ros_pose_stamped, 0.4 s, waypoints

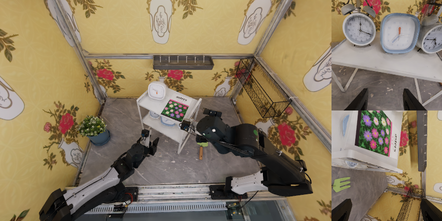R 214 -111 406, 86 11 -50, 51 -18 84, 92. L 251 114 191, 85 -46 -26, -44 -89 11, 50. Camera -130 61 894, 64 -2 -77, -2 -100 1
right_pose: {position: {x: 0.2144, y: -0.1109, z: 0.4064}, orientation: {x: 0.648, y: 0.575, z: 0.414, w: 0.280}}
right_gripper: {position: 0.0916}
left_pose: {position: {x: 0.2509, y: 0.1142, z: 0.1905}, orientation: {x: 0.780, y: -0.148, z: 0.581, w: 0.182}}
left_gripper: {position: 0.0499}

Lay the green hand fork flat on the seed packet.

right_pose: {position: {x: 0.2794, y: -0.1973, z: 0.4297}, orientation: {x: 0.689, y: 0.523, z: 0.453, w: 0.216}}
right_gripper: {position: 0.0922}
left_pose: {position: {x: 0.2026, y: 0.0302, z: 0.1517}, orientation: {x: 0.826, y: -0.113, z: 0.539, w: 0.118}}
left_gripper: {position: 0.0504}
